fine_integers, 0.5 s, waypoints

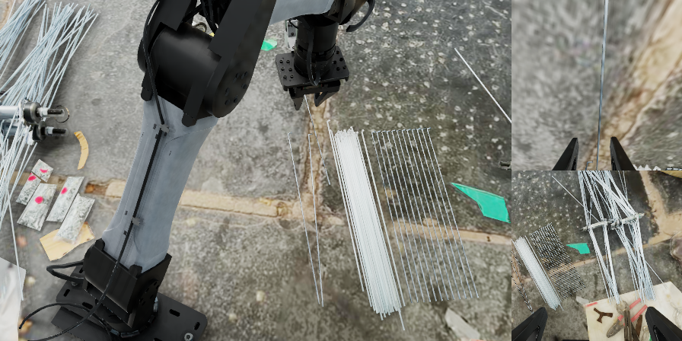R 274 -251 310, 47 2 -88, 2 -100 -2, 95. L 420 136 23, -1 -1 -100, 60 -80 0, 32. Camera -79 -3 694, 44 21 -87, 43 -90 0
27393,-25122,31031,-30276,-257,-7562,9460,41995,13604,2337,29764,9929,-259,3173

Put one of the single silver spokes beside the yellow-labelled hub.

27386,-25118,31031,-30275,-256,-7558,9460,41780,13143,1095,29884,9587,-192,3164
